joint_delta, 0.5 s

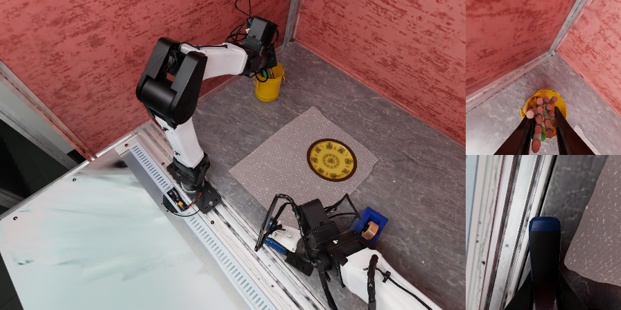R joints 70 89 46 -34 -9 -37, 79 -24 34, -6 26 -96, 95 31 2, 26. L joints 14 88 57 -7 -12 -35, 419 441 165, 69 38 -61, 67 -66 34, 31. Camera -99 -10 738, 31 37 -87, 75 -66 -2

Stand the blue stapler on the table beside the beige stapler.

R497503496492491500474 L404647797196321546490
